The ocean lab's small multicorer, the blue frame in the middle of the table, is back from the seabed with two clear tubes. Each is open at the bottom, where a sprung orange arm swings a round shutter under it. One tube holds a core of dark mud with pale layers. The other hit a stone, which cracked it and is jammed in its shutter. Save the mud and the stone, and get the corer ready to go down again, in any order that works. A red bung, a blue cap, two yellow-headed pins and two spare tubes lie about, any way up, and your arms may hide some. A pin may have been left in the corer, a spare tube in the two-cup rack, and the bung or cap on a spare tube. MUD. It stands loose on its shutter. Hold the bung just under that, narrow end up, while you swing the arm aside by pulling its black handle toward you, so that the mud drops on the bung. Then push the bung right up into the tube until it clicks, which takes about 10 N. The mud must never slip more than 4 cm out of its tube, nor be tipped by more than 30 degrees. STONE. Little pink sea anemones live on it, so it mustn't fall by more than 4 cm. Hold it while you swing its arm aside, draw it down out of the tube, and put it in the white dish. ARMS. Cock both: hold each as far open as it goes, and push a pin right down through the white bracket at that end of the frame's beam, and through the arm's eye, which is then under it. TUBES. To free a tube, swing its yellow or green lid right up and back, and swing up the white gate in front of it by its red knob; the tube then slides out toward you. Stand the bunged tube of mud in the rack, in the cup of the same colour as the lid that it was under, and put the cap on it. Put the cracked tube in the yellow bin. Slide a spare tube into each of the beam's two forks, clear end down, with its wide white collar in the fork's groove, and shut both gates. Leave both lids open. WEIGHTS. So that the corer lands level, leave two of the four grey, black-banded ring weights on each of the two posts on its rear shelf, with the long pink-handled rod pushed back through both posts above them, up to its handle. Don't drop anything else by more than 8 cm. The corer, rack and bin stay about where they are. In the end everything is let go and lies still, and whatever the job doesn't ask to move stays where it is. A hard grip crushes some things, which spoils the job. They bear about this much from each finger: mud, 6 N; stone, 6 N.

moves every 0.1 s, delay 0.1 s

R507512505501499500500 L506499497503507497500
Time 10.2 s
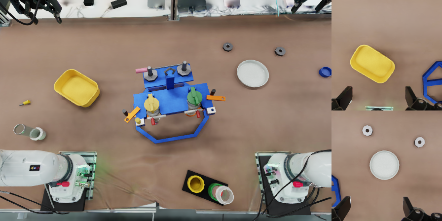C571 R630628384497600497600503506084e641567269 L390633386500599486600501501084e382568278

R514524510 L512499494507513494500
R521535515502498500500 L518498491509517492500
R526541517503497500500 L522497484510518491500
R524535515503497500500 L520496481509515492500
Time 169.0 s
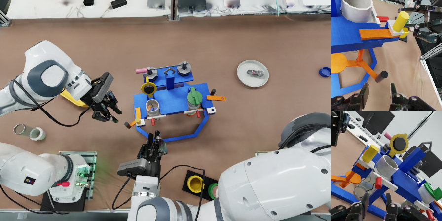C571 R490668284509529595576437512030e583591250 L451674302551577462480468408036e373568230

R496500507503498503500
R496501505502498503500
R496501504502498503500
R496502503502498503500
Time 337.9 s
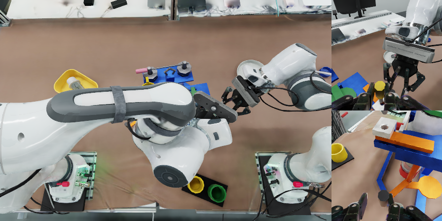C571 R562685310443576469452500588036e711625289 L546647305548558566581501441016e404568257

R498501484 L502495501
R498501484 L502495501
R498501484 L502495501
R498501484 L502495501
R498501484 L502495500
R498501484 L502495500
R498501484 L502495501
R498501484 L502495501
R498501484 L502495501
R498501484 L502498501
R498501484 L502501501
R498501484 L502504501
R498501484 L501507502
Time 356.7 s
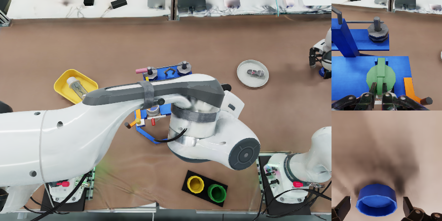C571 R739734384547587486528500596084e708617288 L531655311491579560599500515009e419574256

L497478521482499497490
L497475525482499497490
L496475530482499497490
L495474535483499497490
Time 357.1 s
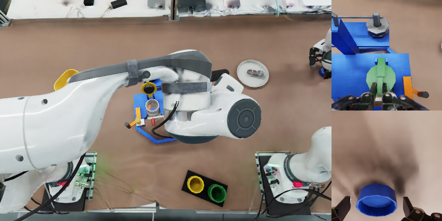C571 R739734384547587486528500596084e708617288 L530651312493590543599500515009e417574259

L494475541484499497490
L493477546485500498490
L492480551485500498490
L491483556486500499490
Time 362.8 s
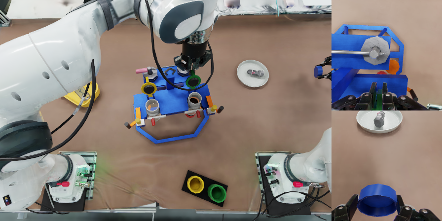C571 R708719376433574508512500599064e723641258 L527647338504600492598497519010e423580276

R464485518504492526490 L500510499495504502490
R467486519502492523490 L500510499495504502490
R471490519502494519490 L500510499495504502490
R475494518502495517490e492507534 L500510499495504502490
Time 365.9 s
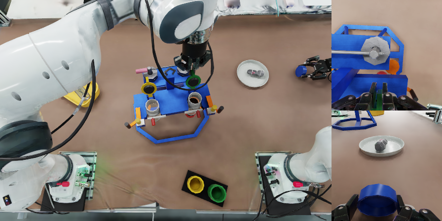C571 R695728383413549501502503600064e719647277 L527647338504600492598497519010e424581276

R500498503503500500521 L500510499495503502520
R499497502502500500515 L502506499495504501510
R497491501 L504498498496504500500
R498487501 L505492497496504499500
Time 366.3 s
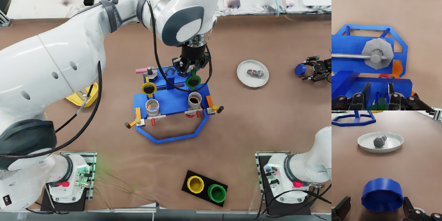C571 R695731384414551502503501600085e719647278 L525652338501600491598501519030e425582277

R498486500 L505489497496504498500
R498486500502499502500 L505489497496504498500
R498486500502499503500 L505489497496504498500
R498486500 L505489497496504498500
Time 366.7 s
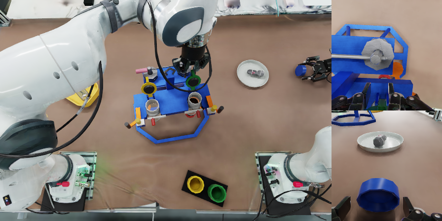C571 R695731384414551502502501600085e719647278 L525652338501600491598501519030e425582277

R498486500 L505489496496504498500
R498486500 L506489496496504498500
R498486500 L507490497497503498500
R499488499 L508492497498502498500
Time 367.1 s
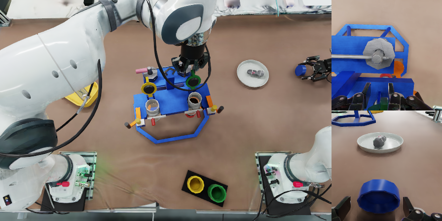C571 R695730384413550502503500600085e719647278 L525651338501599490599501517030e425582277

R499491498 L509494497498502498500
R499494498 L509494497498501498500
R499496499 L509494497498501498500
R499498499 L509494497498501498500
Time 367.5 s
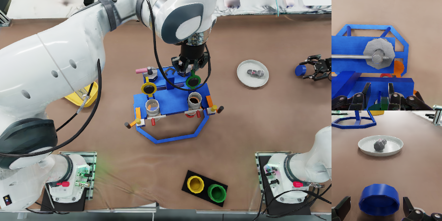C571 R695728384413549502502500600085e719646278 L525651338501599490599501517030e425582277

R507491500 L509483496498501498500
R516484500 L509472495498501498500
R522479500500501500500 L508466493498502499500
R525477501 L508465491
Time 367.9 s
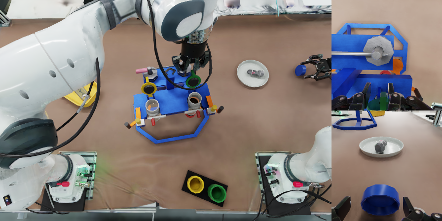C571 R698725383413549502502500600085e719644278 L525646337501599489599501516030e425582277

R520477500500502497500 L508471485500503500500
R514478498501503495500 L510478479501504501500
R505480496501504492500 L510486470503505503500
R497481493501506491500 L509490464505506504500
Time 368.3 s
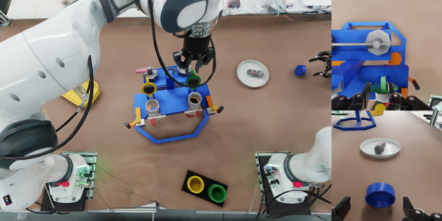C571 R704718384415552504503498600085e719640276 L527639332501599488599501512030e425582276

R491483490500507488500 L506492458507507505500
R487484487500508486500 L503490454508508506500
R488489486499506488500 L498490463507506505500
R488490485499506486500 L496491462508505505500
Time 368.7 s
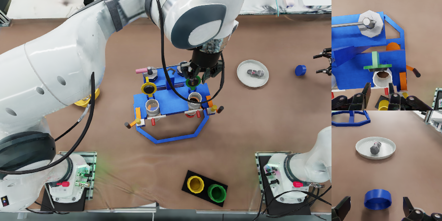C571 R702712384420559511509494599085e720631269 L531638319496600493600504503030e426581272

R490491486499506484500 L494492461508505505500
R490492488500507483500 L493494459508506505500
R490491488500507482500 L494494454509507505500
R490490487500507481500 L494495453511507505500
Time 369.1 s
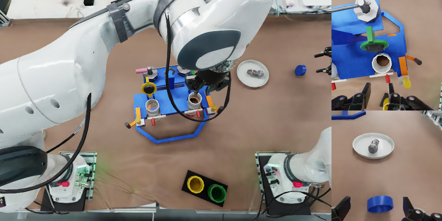C571 R699708383429568516514492599085e719620262 L532637308492600499600508496030e426580267

R491490486500508480500 L494495452511507505500
R494493488500506484500 L493495465509505504500
R494494488500506484500 L494496465510505503500
R495493489500506483500 L494498465511505503500
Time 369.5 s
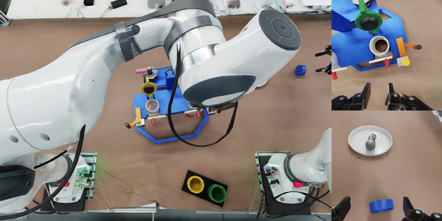C571 R696704381440577520517489598085e715610257 L533637295489599507599512489030e425578261

R494492491501507481500 L494498461512505503500
R492490491501508478500 L496500456515506503500
R492489489501508476500 L497501454516506503500
R494492489501507479500 L497501462515505502500
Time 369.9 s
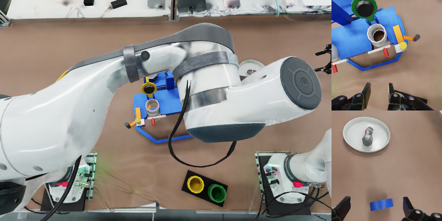C571 R694701381454585525522483596085e709600254 L534638282486597518597517484030e424577257

R495492488501507476500 L497504466516504502500
R496492489501508474500 L497506471517504502500
R494491490501508471500 L497509475519503503500
R493492490501508470500 L498512477520502503500
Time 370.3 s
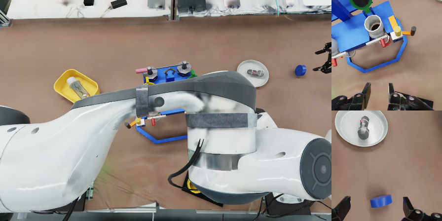C571 R690698380474592529524477594085e696587255 L534640271485593533596522482030e425578251

R494494490500507468500 L500515483521501504500
R497496490500507467500 L502518488522501504500
R499498491499506467500 L504521497523500505500
R501499493499506467500 L505522502524500506500
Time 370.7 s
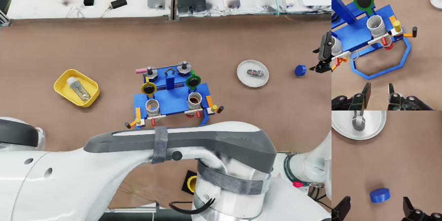C571 R686695379502596529523471593085e676574260 L533646266481584550594530485030e428580246

R502502495498505467500 L506523510525499507500
R502504498498504467500 L507522515525499508500
R501506501497502469500 L510520521525499509500
R500507503497501471500 L512519525525499510500
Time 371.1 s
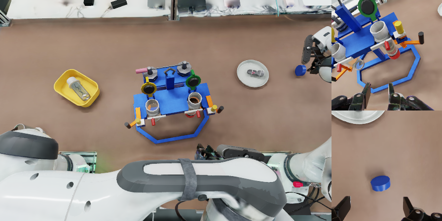C571 R684696377533591524517469594085e652568269 L533656270473569567591541493030e435587241

R500506507495500473500 L513517527525500510500
R501505512495499474500 L514516528524501510500
R501507516493498475500 L514512526522502510500e530541491
R501510518492497476500 L513509524519502510500
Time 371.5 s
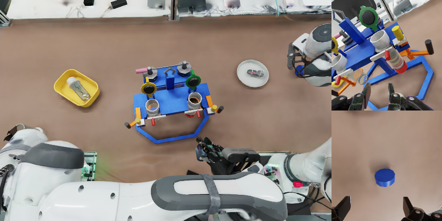C571 R683700376553583517509474596085e635571278 L534664279466549581585552504030e443597238

R502515518490498479500 L512505521516503510500
R503519519489498482500 L512503519513503509500
R506521519488498487500 L511501520511503508500
R507522520487497490500 L510500521510503507500
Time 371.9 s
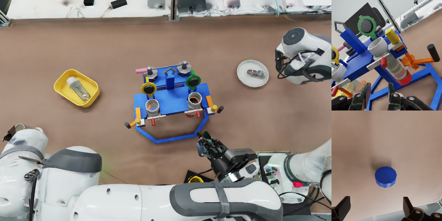C571 R681706378567574509504485599085e619578288 L535668285464534587580559511030e449605237

R508520519488498494500 L508498520508503505500
R507517518490498497500 L506496517506502503500
R505511516493499498500 L506494513504502502500
R505507513496499499500 L505493512503502501500
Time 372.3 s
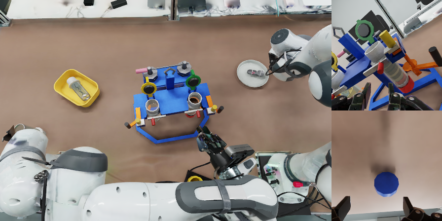C571 R684714381570571500503496600085e613586297 L535670290462528588578561514030e451609237

R505505511497499500500 L504493512502503501500
R504504510 L504494512502503501500
R503502509 L504495511502503501500
R504502509 L505495508502504501500
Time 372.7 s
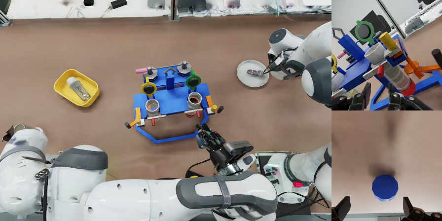C571 R685716382571571498503499600085e613589300 L535670293461527588577562515030e451609238

R504503508 L505495506502504501500
R505504508 L506495504502505501500
R504504509 L506495503502505501500
R502502510 L506495503502505500500
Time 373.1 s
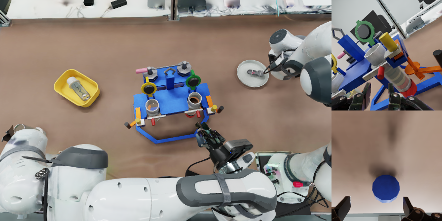C571 R687717381571570497504500600085e613590302 L534670294461527588577562515030e451609238

R500501511 L506495503502504500500
R498499511 L506495503502504500500
R498499510 L506495503502504500500
R498499510 L506495503502504500500
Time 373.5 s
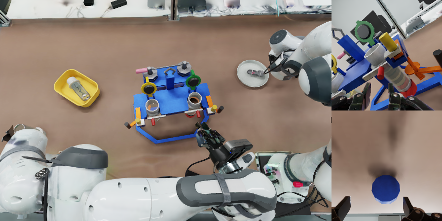C571 R687718382571570497504500600085e613591302 L534670294461527588577562515030e451609238

R498499509 L506495503502504500500
R498499509 L505496502501504500500
R498499509 L503497501501503501500
R498499509 L501497500
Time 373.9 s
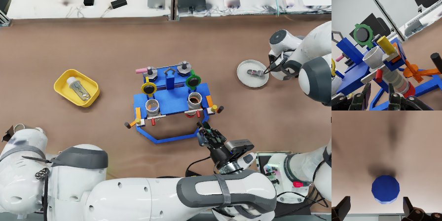C571 R687718382571570497504500600085e613591302 L536669294463526589578562514030e451609238

R498499509 L500496499
R499499508 L500496499
R500499506 L500497499
R500499503 L499497498
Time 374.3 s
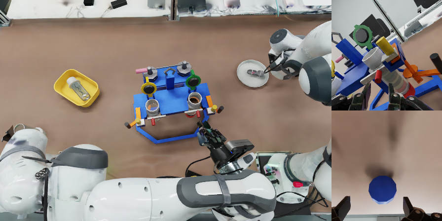C571 R687718384570571499502499600085e613591302 L536669295464525590577562514030e451609238

L499497498
L499497498
L499497498
L499497498
L499497498
L499497499
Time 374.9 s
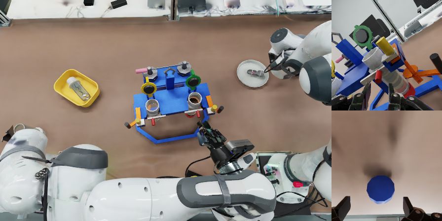C571 R687717384570571499502499600085e613591303 L536669294464525590577562514030e451608238

L499498499
hold
hold
hold
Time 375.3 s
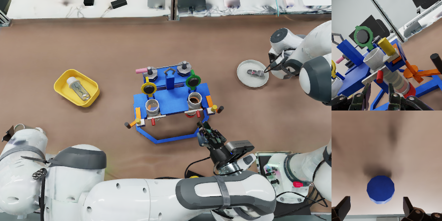C571 R687717384570571499502499600085e613591303 L536668294464525590577562513030e450608238

Le500500500
Le500501500
Le500501500
Le500501500
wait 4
R509507502 L499500504
R518514504 L497500509
R525522504 L495500513
R529527505 L493500516
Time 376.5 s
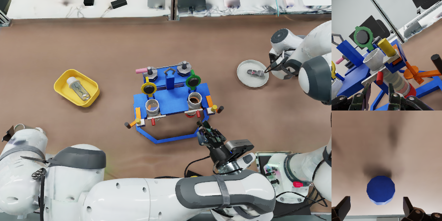C571 R690720384570571499503499600085e614593304 L536668296464524590577562514030e450607239

R525524506 L492501518
R520520507 L492503519
R514515508 L490500517
R511512508 L489496515
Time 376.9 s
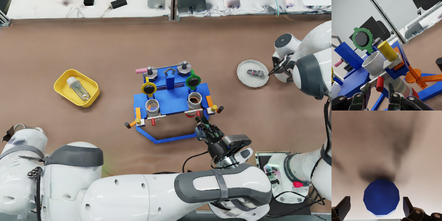C571 R697726383570571499503499600085e614597309 L534668301464524590577563514030e449605240

R507508507 L488489509
R505505506 L487483504
R503502506 L486479500
R501501506 L484478499
